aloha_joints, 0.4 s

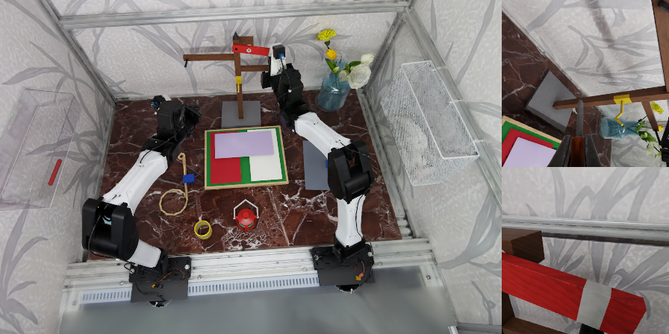R joints 22 117 94 26 10 -2, 594 -101 335, 98 21 6, 21 -98 2, 0. L joints -18 89 67 -1 0 -64, 465 152 259, 88 -28 -39, 20 -53 83, 12. Camera -135 4 987, 45 -2 -89, -7 -100 -1
[-0.317, 1.552, 1.177, -0.022, -0.008, -1.122, 0.13, 0.378, 2.034, 1.636, 0.458, 0.166, -0.032, 0.00]

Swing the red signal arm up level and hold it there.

[-0.420, 1.587, 1.275, 0.030, -0.031, -1.288, 0.00, 0.364, 2.004, 1.657, 0.427, 0.153, -0.024, 0.00]
